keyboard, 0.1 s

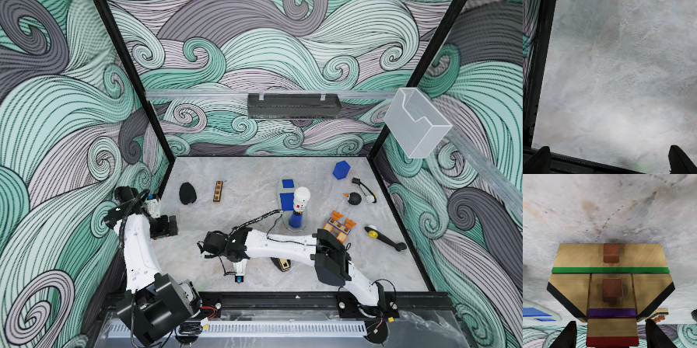R -72 792 331, 1 87 50, -100 0 1, 52. L -346 699 333, -7 97 25, 96 0 27, 94. Camera 869, 0 75 66, 100 0 0

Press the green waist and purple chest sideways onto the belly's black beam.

R> r2 s1 x1 L> x1
